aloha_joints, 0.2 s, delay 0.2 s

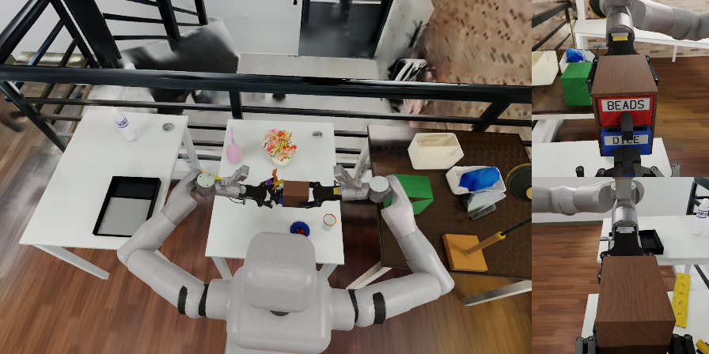R joints 43 60 -35 -105 59 23 62, 374 -82 340, 2 96 -26, 100 -2 -1, 60. L joints -54 58 53 -105 -65 17 -53, 375 14 316, -2 -98 -20, -100 2 1, 10. Camera -130 26 1279, 52 3 -85, 5 -100 0
[-0.944, 1.015, 0.931, -1.825, -1.128, 0.292, -0.924, 0.14, 0.746, 1.049, -0.619, -1.841, 1.022, 0.395, 1.082, 0.86]

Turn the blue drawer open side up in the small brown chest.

[-0.949, 0.994, 0.935, -1.829, -1.124, 0.302, -0.902, 0.00, 0.746, 1.049, -0.619, -1.841, 1.022, 0.395, 1.082, 0.66]
